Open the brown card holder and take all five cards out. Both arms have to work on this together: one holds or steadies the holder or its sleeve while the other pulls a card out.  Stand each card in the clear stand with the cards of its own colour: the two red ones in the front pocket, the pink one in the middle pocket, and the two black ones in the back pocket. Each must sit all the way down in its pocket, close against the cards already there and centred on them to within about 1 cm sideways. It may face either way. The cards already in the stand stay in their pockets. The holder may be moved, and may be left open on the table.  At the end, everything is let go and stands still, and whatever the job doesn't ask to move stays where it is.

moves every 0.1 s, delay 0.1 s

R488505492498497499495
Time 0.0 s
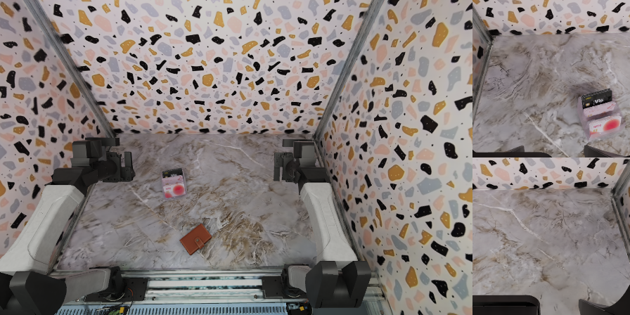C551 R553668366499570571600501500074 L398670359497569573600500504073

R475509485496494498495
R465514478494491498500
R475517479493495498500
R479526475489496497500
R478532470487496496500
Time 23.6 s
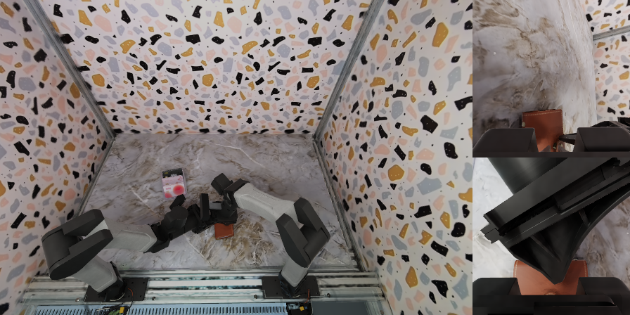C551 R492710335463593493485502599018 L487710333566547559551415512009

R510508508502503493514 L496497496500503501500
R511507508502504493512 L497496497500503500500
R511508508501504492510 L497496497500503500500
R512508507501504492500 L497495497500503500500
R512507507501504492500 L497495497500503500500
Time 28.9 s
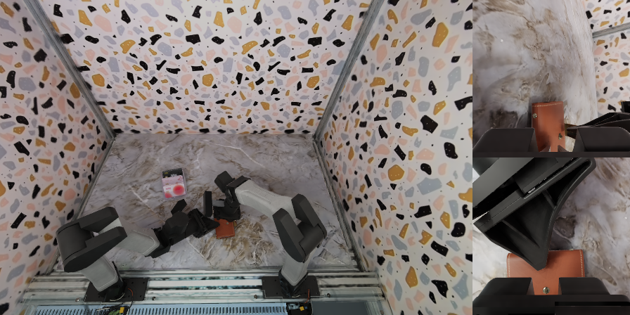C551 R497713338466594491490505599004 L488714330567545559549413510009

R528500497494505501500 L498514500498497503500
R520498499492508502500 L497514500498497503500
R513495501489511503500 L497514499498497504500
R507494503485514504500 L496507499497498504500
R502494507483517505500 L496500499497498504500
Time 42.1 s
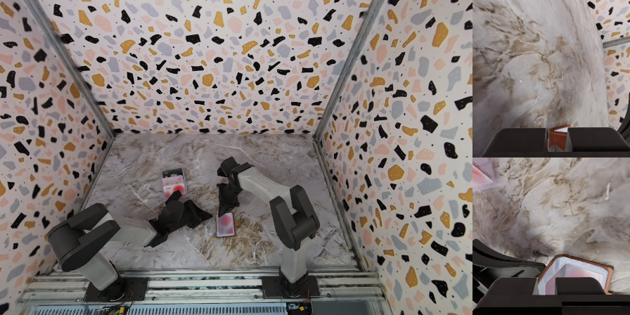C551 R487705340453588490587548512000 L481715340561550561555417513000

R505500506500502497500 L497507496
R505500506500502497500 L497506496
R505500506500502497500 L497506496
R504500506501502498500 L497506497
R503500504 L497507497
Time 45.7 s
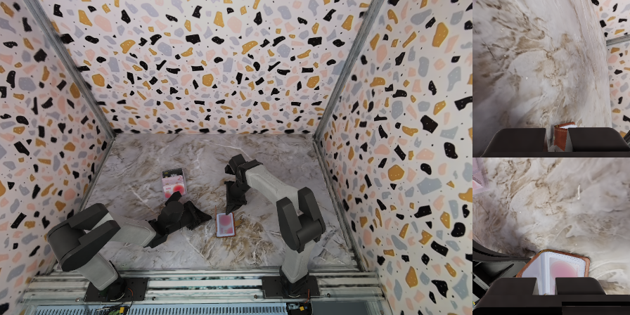C551 R495702341455589492589545509000 L480716339561552560556418514000

R500501498
R500501498
R500501498
R500501498
R500501498
R500501498
R493503496 L488497492499503499514
R486505495499500498500 L475493485498507497508
R487505495 L478492486499507496507
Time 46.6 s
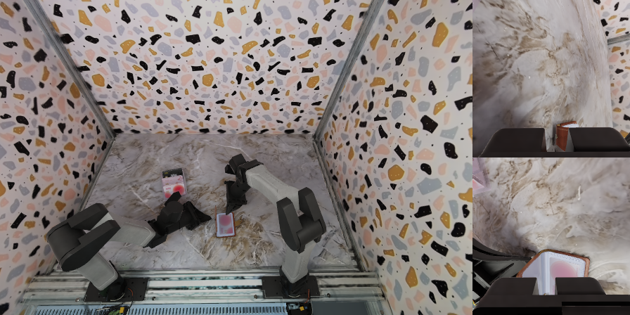C551 R494702341455589492589545510000 L478717338561553558557419515007

R482506496 L480480484501508495500
R480509499500502497500 L483472482502510494510
R483509502501503497500 L487475483502509495506
R479512503502503495500 L484474485502506496510
R477515505502503493500 L482476480500505499507
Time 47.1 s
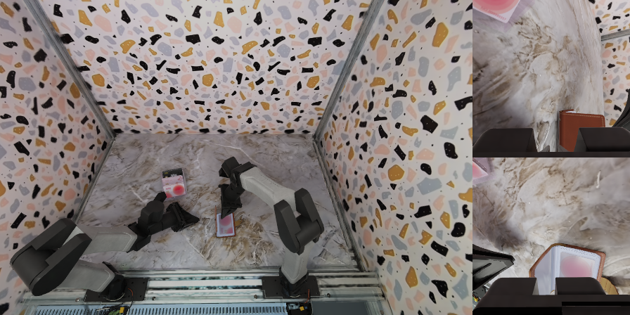C551 R490702337457590490589544511000 L467710333567550555553416512011

R478515506503503493500 L482480481499503500500
R476516507503503492500 L480477482499502500506
R476517508504504491500 L477480479497502502506
R478516509503504492500 L479486481496502502500
R478520507503504491500 L488491485497503502500
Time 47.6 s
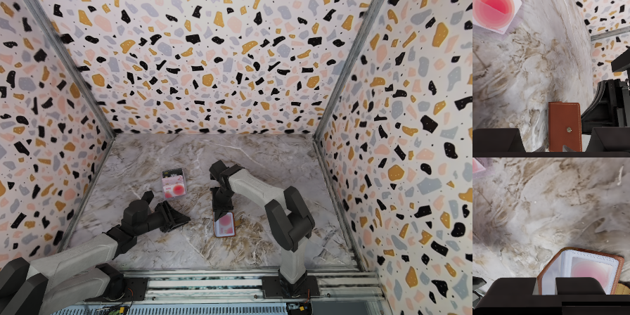C551 R483705335464593491592537512000 L459700328569547555551415509022

R478523507503504490500 L497500490496503502500
R479528507503504490500 L501500494497503501500
R480531506503503490500 L502494499
R484530506503504493500 L503492502
R484527508503504496500 L502491503
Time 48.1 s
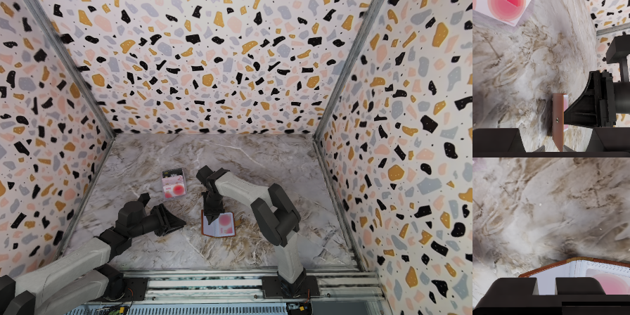C551 R477712334474596491595527513000 L456701324569551551553416512022

R482521509503504498500 L502491504
R480518508503503499500 L502491504
R482515508503502500500 L502491504
R485511508503502500500 L502491504
R493495510504502497514 L502491504
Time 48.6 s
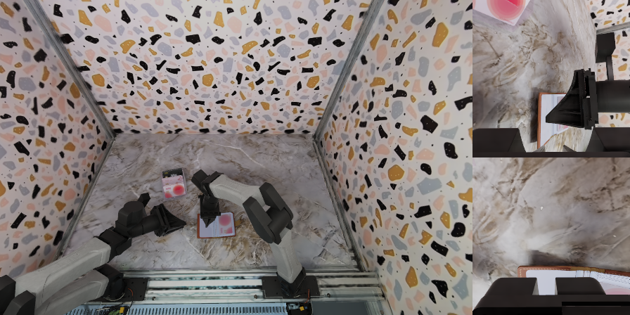C551 R474716334477597492596524512000 L456701324569551551553416512022

R499481512504502493507 L502491504
R512475514504502489507 L502491504
R526477512502502485500 L502491504
R542488508500502482506 L502492504
R551493509500501481500 L502494502
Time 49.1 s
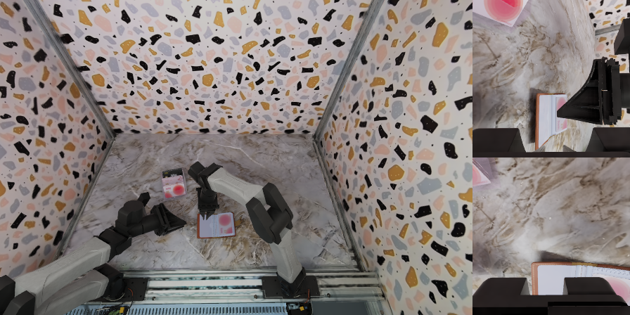C551 R475707338481598496597519512009 L457700325569551551553416511022

R549495511501501483500 L501497501
R547495512503499484500
R546494513504498485500
R538493512504498487500
R531500510504498491500 L501498500
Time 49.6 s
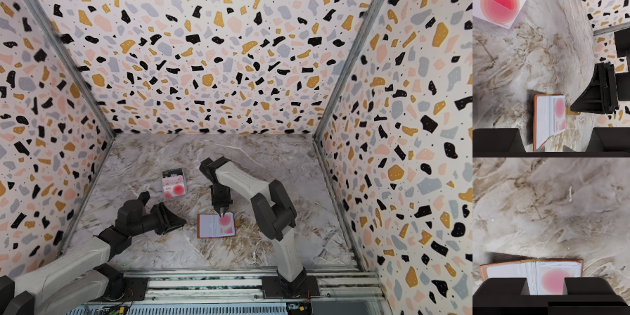C551 R492706342500600495599500510009 L457699325570550552553416511022

R524507507504498494500
R519517505503498496500 L511501503
R514524506503499498500 L521504506
R506520509505499500500 L529506510501499500495
R501512511506499501500 L532504515502497499495
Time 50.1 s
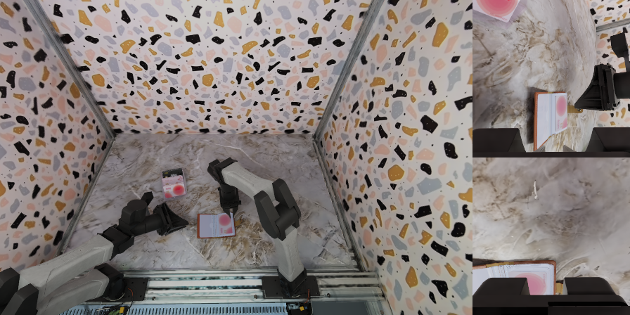C551 R501710341507599493599493511009 L460702324570553548555417511021

R498506512506499501500 L530500519505494497495
R497503511506500501500 L528499521506493496500
R499503509505500500500 L524501519506493496500
R499503508505500500500 L521502517505494496500
R499502508504500500500 L518502515505494496500
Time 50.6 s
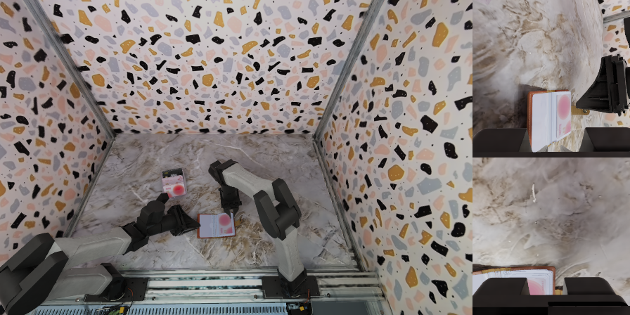C551 R501712342507600494599494512009 L470707326570555546556418512015

R499502508504500500500 L516501513505495496500
R499502507504500500500 L515500511505496496500
R499502507504500500500 L511497510505496496500
R499502507504500500500 L510496509504496496500
R499502508504500500500 L510496508504496496500
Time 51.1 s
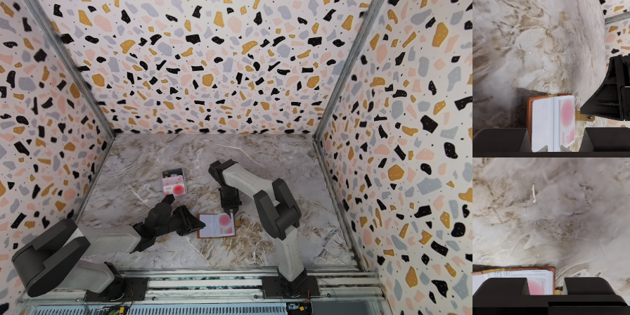C551 R501712342507600494599494512009 L474711328569554548556418511015

R499502507504500500500 L510500507503496497500
R500502507504500500500 L510502507503497497500
R500502506503500500500 L510501507502497497500
R500502505503500500500 L508498507503497497500
R500502505 L507495506503497497500
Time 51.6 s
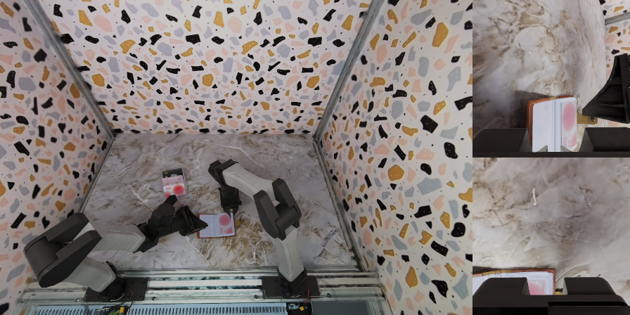C551 R501712343506600495599494512009 L476714329569553549556418511015

R500502505 L506494505503497497500
R500502505 L505495504502497497500
R500502505 L504496503502497498500
R500502505 L504497503501497498500
R500502505 L504497503501497498500
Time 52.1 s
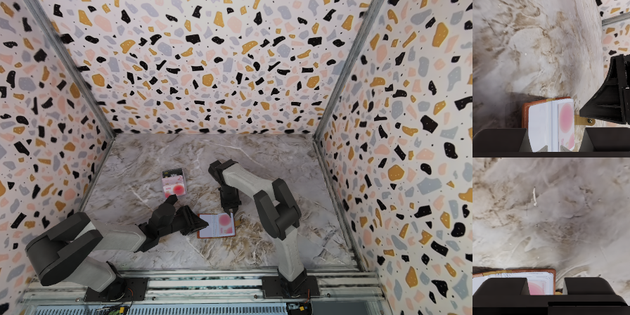C551 R501712343506600496599494512009 L477713329570552549555417510015

R500502505 L504497503501497498500
R500501504 L503497503501497498500
R501501502 L503497503502497498500
L504497503502497498500
L504497503502497498500
L503498503501497498500
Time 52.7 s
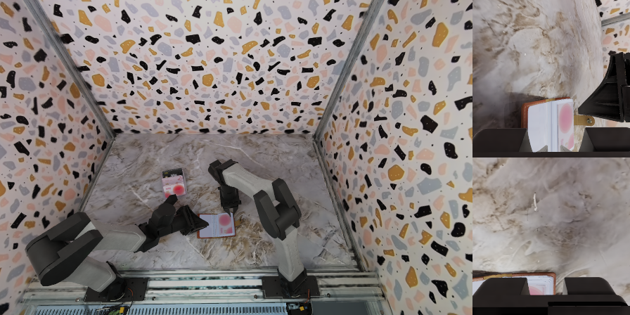C551 R501712344506600498599494512009 L477713329570552550554417510015

L503498503501497498500
L503498503501497499500
L503498503501497499500
L503498503501497499500
L503499502501497499500
L503499502501497499500
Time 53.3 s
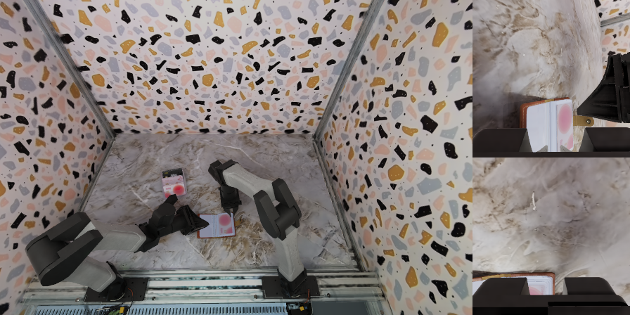C551 R501713344507600498599494512009 L477712329570551550554417510015

L502499502
L501499503
L501499502
L501499502
L501499502
L501499502
R500504500 L502499502
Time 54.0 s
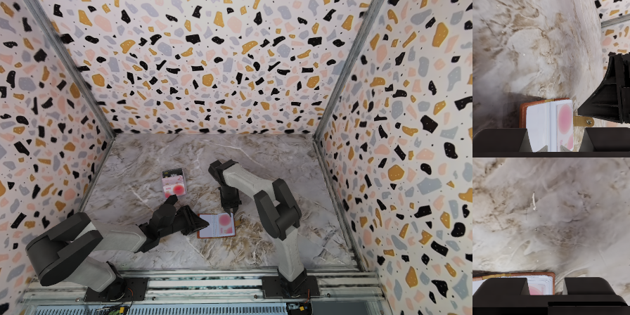C551 R501712344507600498599494512009 L477712329569551551554417510015

R499510500 L501499502
R500515500
R499518501
R499515502
R498513502
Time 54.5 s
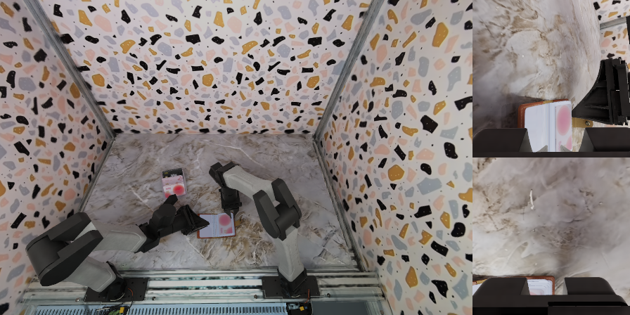C551 R501715344506600498599494512009 L477712330569551552554416510015

R499511502
R499511501
R499511501
R499511502
R499511502 L500501498
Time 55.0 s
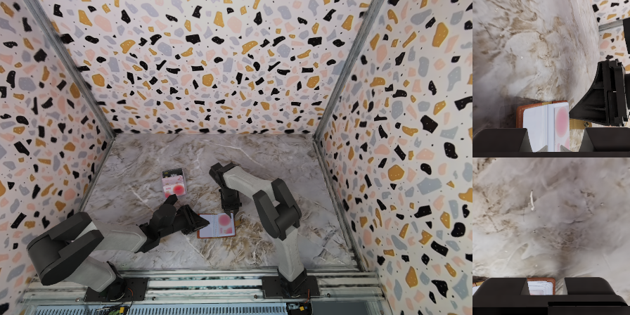C551 R501716344506600498599494512009 L478712330569550553553416510015

R499511502 L500502498
R494511501 L499502498
R489511501 L499502499
R485511502 L499502499
R483511502 L499502499
R481511503 L498502499
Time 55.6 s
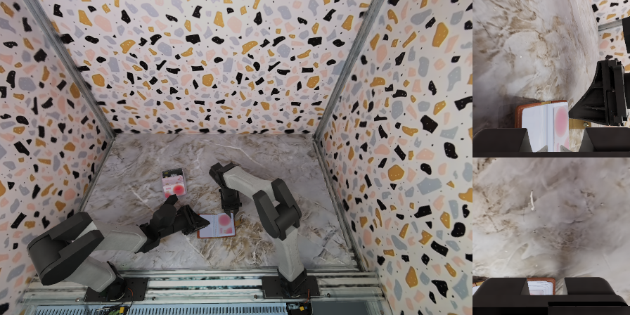C551 R501716344506600498599494512009 L478712330569550553553416510015

R479511503 L498502499
R480512503 L499502499
R480511503 L499502499
R482513503 L499502499
R485513503 L499501499
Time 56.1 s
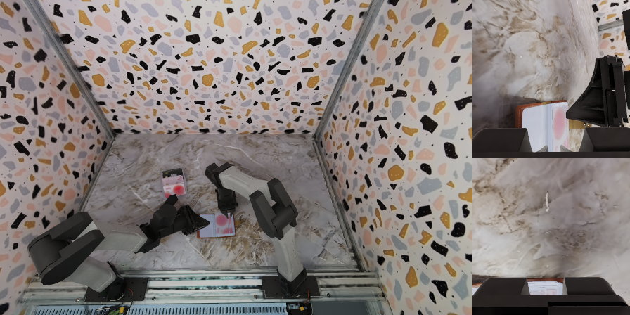C551 R497716344506600498599494513009 L478712330569550553553416510015

R487513503 L499501499
R488513503 L499501499
R488513503 L498501499
R489513503 L499501499
R489513503 L499501499
R500500500500500500500 L499501499
L499501499
hold
R498501499 L499501499
R498501499 L499501499
R498501499 L499501499
R498501499
R498501499 L499501499
hold
hold
hold
L499501499
hold
L499501499
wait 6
L499501499
hold
hold
hold
hold
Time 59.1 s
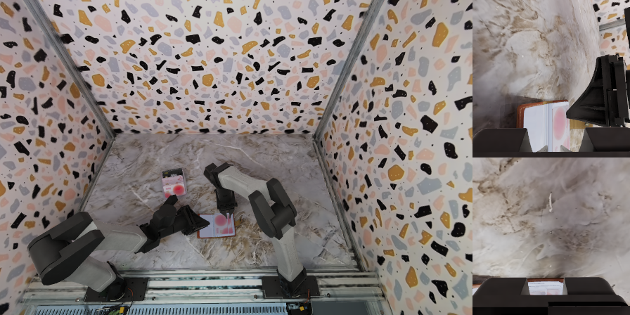C551 R497716344506600498599494513009 L478712330569550552553416511015

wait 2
L505503502
L510506504
L510506504
L514505506
L517499509503499497500
L517495510503499496500
L517494511503499496500
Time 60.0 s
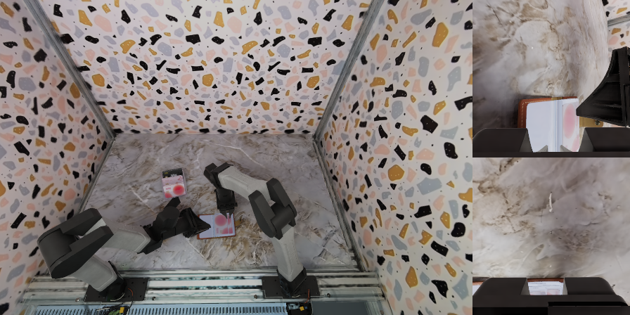C551 R497716344506600499599494513009 L479717329568553551556418512015

L517495511502499497500
L517495510502499497500
L518496510502499497500
L517496509502499497500
L517496510502499498500
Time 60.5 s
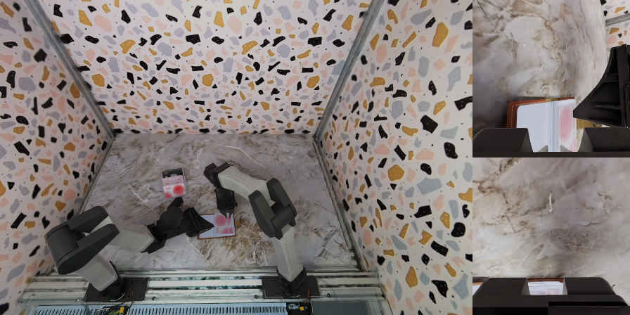C551 R497716344506600499599494513009 L482717329568552551555417511014

L514496509502499498500
L512496509502499498500
L509497508502498498500
L509496508502499498500
L509496508502499498500
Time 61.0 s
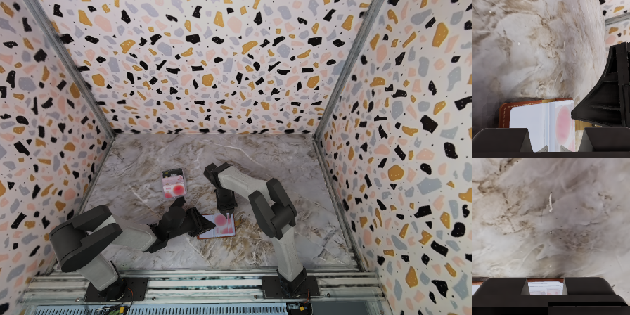C551 R497716344506600499599494513009 L483717330568552551555417511014

L509496508
L509496508502499498500
L509496508501499498500
L509496508502499498500
L509496508502499498500
L509496508502499498500
L509496508502499498500
L509496508502499498500
L508496507
L506496505
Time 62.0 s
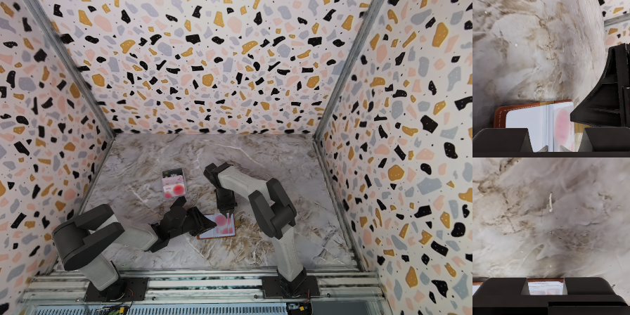C551 R497716344506600498599494513009 L485717331568552552555417511014

L504496503
L502496502
L502496501
L502497501
L502497501
L502497501
L502497501
L502497501
L502497501
L501497500
L501498500500500499486
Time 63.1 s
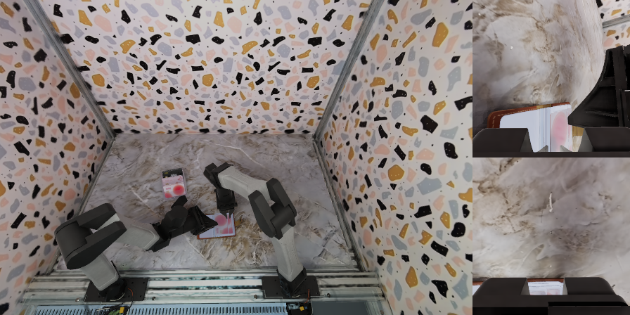C551 R497716344506600498599494513009 L486717332568551553554417510014

L501498500500500499486
L502496500
L502496500
L502496500
L502496500
L502496500
R502500499 L502496500
R503501499 L502496500
R505501500 L497497500
R507502500 L493499499
R506502499 L486499498
R505502499 L480500498
R505502499 L475500495
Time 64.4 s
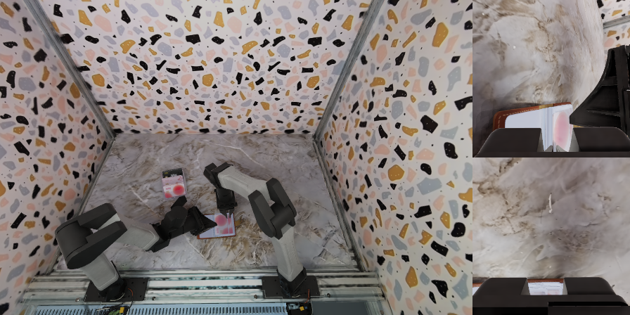C551 R497716344507600499599493513009 L485717331568551553554416511003

R505502499 L470500495
R505502499 L468499493
R505502499 L468499492
R506502499 L469500491500503502498
R505502499 L469501489499503503499
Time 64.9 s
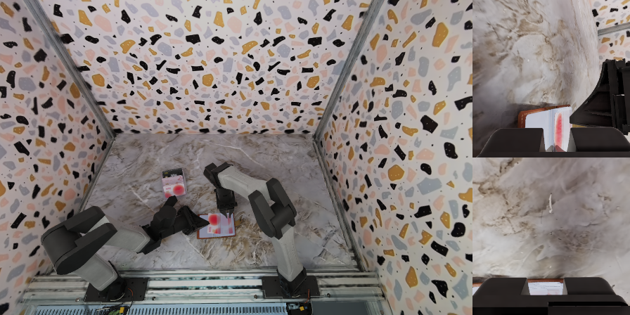C551 R497716344507600499599494513009 L477714332569547555550414511002

R505502499 L472501487498503504499
R506502498 L475500485497504505500
R504502498 L479498484495504506500
R503502498 L482499483494504506500
R502502498 L485504483493504507500
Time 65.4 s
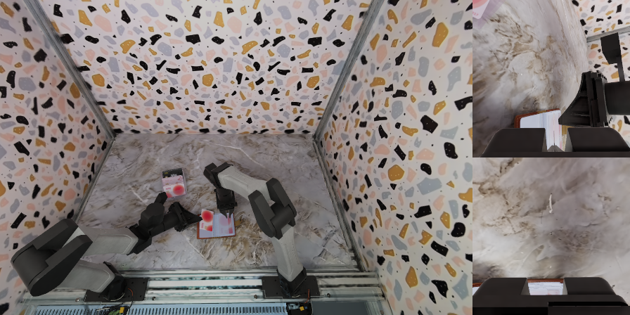C551 R497716344507600499599494513009 L471706333570542557548412507000

R502502498 L488506486493503507500
R501502498 L491506489493503507500
R502502499 L493501492494503505500
R502502499 L494497494496502504500
R501502499 L495497494497502504500
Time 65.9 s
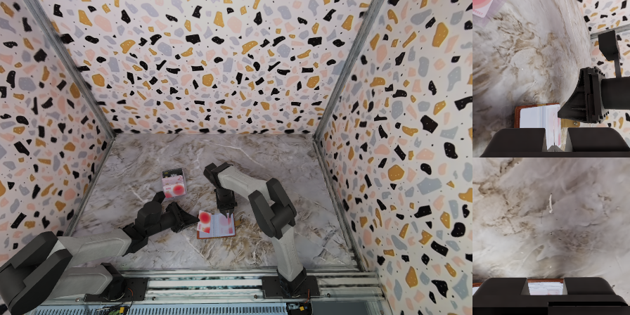C551 R497716344507600499599494513009 L469704331569546555550414509000

R501502499 L494498494497502504500
R500502499 L495498495497502504500
R500502499 L494500495497502504500
R500502499 L495502494497502503500
R500502499 L494504494497502503500
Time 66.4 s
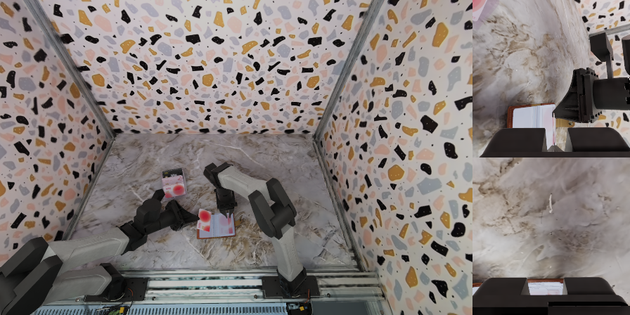C551 R497716344507600499599494513009 L469701331569547555550414510000

R500502499 L494505494498502503500
R500502499 L494504495498502503500
L495504494498502503500
R501502499 L495504494498502503500
L495504495498502503500
L494503496498502503500
L494503496498502503500
L495503495499502503500
L495503495499502502500
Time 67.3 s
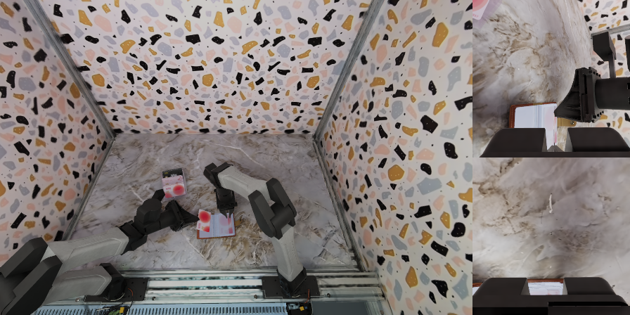C551 R497716344507600499599494513009 L469701330569548554551415511000

L495502495499502502500
L495503496499502502500
L495502495499502502500
L495502495499502502500
L495503495499502502500
L495502495499502502500
L495502495499502502500
L495502495499502502500
L495503495499502502500
L495502495499502502500
L496503495499502502500
L496505495498502503500
L496505496498502503500
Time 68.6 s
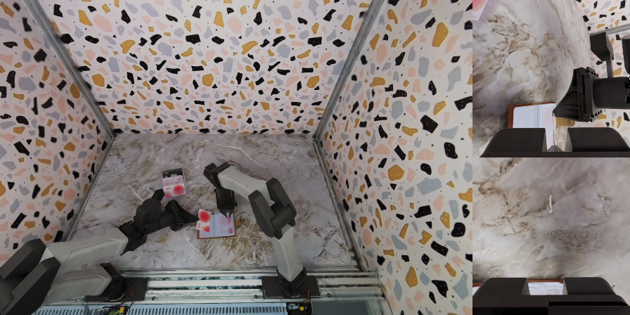C551 R497716344507600499599494513009 L469700330569548554551415510000

L496505496498502503500
L496504496499502502500
L496503497
L496503497
R500502499500500500507 L487496504502508505500
R499503499500501500507 L478490511505513509500
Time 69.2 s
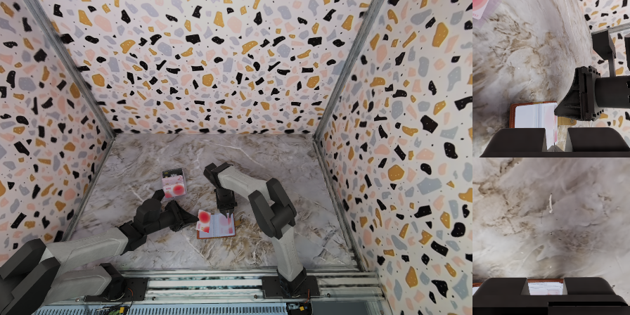C551 R497716344507600499599494513009 L469701330569549553552415510000

R499503499500501500508 L472484517508518511500
R498504499 L473483512509523513500
R498505499499502499506 L473489505507527514500
R497505499499502499505 L472496501504528516500
R497505499499502503500 L471501499502528516500
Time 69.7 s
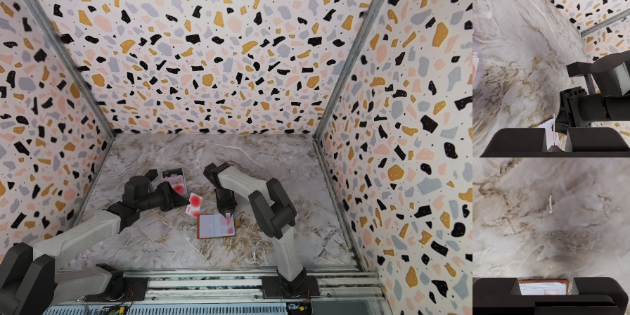C551 R497716344506600499599494513019 L458690343572548551561422488000

R498505499498502507500 L470501497502528515500
R498505499498501510500 L471500497503527514500
R499504498497501512500 L471499498503527514500
R500504498497500513500 L472499498503527514500
R501503498498499513500 L473499499503526513500
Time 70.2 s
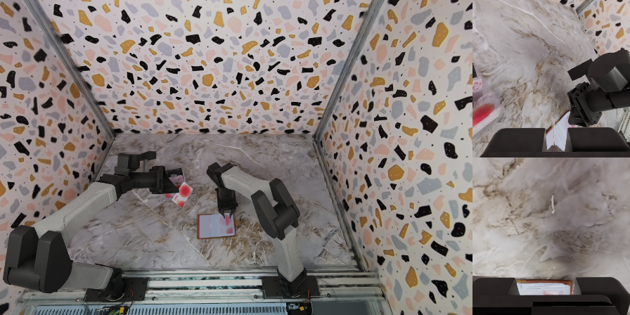C551 R496716344497600498599503510020 L446685352574557537568437462000

R501503499498498513500 L475500499503525513500
R501502498498497513500 L476502499503525512500
R501502498498497514500 L477503502503525512500
R501503498498497514500 L477503505503524512500
R501503498499497510500 L480506507503524512500
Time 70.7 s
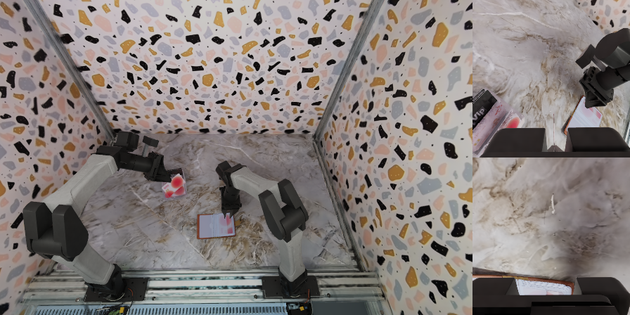C551 R496716344481598496598520508020 L437681361572565524563455436000

R501504498499497505500 L481508509503523512500
R501504498500496502500 L483513510503522513500
R502504499501497501500 L484516512503522514500
R502505499501497500500 L485518512503522515500
R502505499501497500500 L486518514504522515500
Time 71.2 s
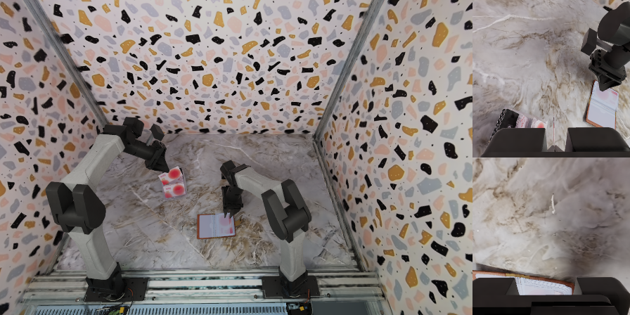C551 R496716344475597494596526507020 L431681374567573514547473416000

R502505499501497500500 L488520508503520514500
R502505499501497500500 L491522503501519513500
R502504499501497500500 L494524495496514509500
R502504499501497500500 L495525492492509506500
R502505499501497500500 L495525488490505503500
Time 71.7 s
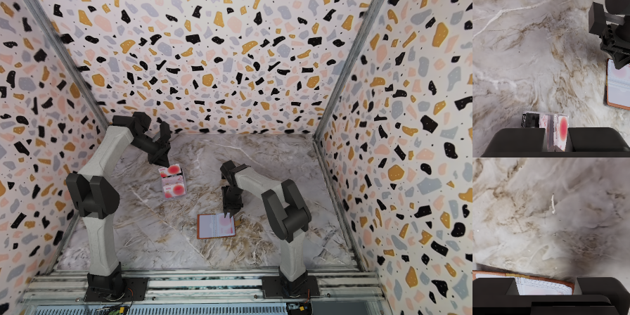C551 R496716344475597494596526507020 L429685381561579507533484407000

R502505499501497500500 L496523488490503502500
R502504499501497500500 L497520488492502501500
R502504499501497500500 L497518489492502501500
R502505499501497500500 L497520488491502501500
R502505499501497500500 L497520489491502501500
